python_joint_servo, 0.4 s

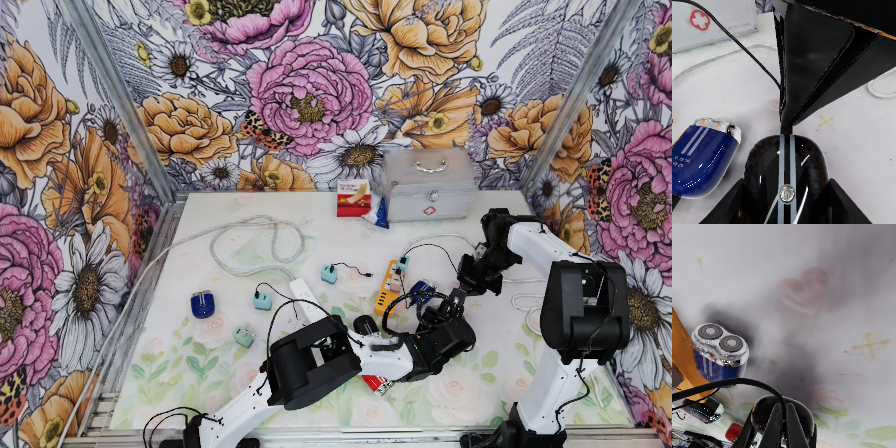R joints -2 109 78 -63 -19 23, 334 -262 66, -4 33 -94, -44 -85 -28, 5. L joints -70 136 88 16 -33 -20, 286 -227 45, 75 -48 -45, -54 -84 1, 57. Camera -130 51 881, 65 -1 -76, -2 -100 0
right.servo_j([-0.029, 1.898, 1.367, -1.097, -0.338, 0.396])
right.gripper.move(0.005)
left.servo_j([-1.229, 2.376, 1.531, 0.277, -0.577, -0.347])
left.gripper.move(0.057)

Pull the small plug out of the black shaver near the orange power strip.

right.servo_j([-0.032, 1.918, 1.386, -1.107, -0.337, 0.391])
right.gripper.move(0.000)
left.servo_j([-1.235, 2.364, 1.523, 0.281, -0.579, -0.354])
left.gripper.move(0.016)
